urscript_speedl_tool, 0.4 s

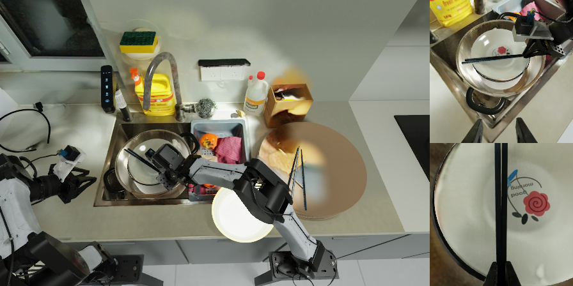R -176 840 399, -46 83 31, 57 0 82, 10. L -370 674 313, 49 67 55, 76 -1 -65, 35. Camera 1059, 1 84 54, 100 -1 0

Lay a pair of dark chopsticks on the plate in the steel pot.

speedl(in_tool([0.000, 0.001, -0.001, -0.01, 0.00, -0.01]), a=5) # right
rq_move(205) # right
speedl(in_tool([0.000, 0.000, 0.000, 0.00, 0.00, 0.00]), a=5) # left
rq_move(159) # left
